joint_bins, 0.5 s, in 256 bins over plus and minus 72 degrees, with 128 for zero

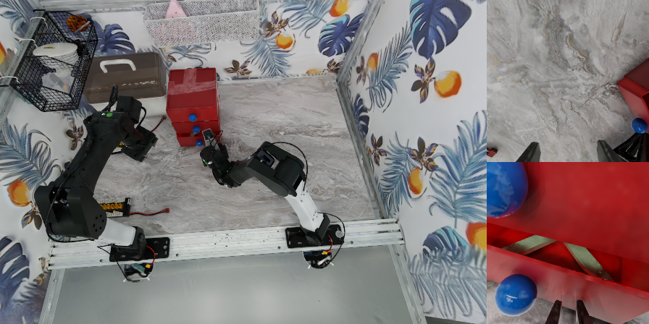R joints 53 125 61 37 33 14, 390 56 37, 89 26 -38, 30 -95 3, 12. L joints -8 87 76 -66 0 -64, 309 258 153, 22 -2 -98, 80 -57 19, 48. Camera -147 -48 909, 45 -3 -89, -7 -100 -1

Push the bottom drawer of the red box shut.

126 131 132 129 127 126 32 128 128 128 128 128 128 132
